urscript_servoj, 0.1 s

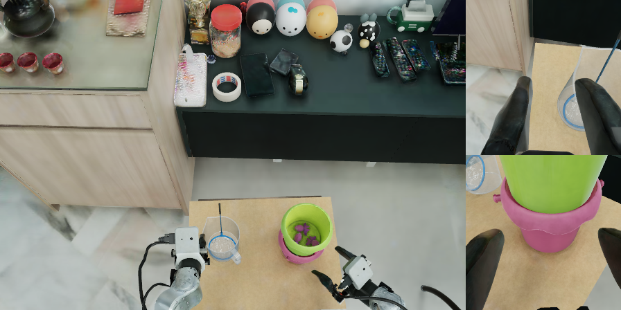R joints -6 -39 -10 -2 26 13 45, 283 -189 286, 71 60 -37, 64 -77 -2, 71. L joints -35 6 11 -27 -41 79 38, 352 133 325, 80 -1 -60, -1 -100 0, 33. Camera 59 32 1295, 46 -1 -89, -5 -100 -2
servoj([-0.0980, -0.6880, -0.1730, -0.0428, 0.4505, 0.2315, 0.7840]) # right
rq_move(0) # right
servoj([-0.6134, 0.0965, 0.1974, -0.4691, -0.7226, 1.3718, 0.6656]) # left
rq_move(137) # left

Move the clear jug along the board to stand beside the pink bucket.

servoj([-0.1024, -0.6934, -0.1895, -0.0569, 0.4601, 0.2332, 0.7794]) # right
servoj([-0.6479, 0.0621, 0.1511, -0.4156, -0.6912, 1.3309, 0.6951]) # left
rq_move(140) # left
